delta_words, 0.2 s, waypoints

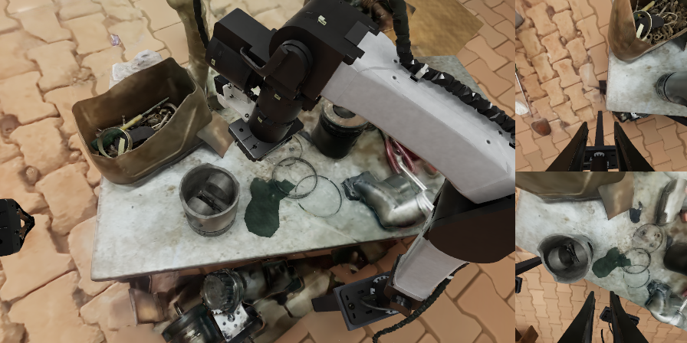R 47 396 260, -10 99 13, 76 -1 65, 22. L -295 409 115, -9 91 40, 97 0 23, 36. Camera 623, 11 87 48, 99 -13 0

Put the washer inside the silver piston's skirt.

R right 3 up 3 near 6 tipnear 1 close 1 L right 0 tipaway 0 open 1
